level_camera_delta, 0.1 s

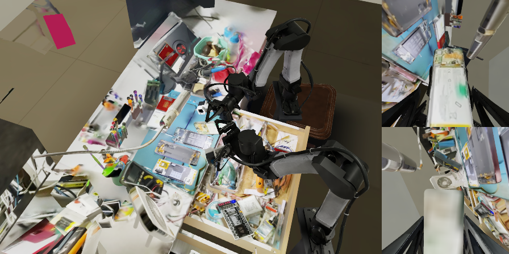R 71 995 723, -60 11 -79, 33 94 -11, 68. L 108 983 692, -51 29 81, -32 -94 13, 91. Camera 1140, 0 81 59, 100 0 0

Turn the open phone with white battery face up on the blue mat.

R500500500500500500490 L502493505503498501501
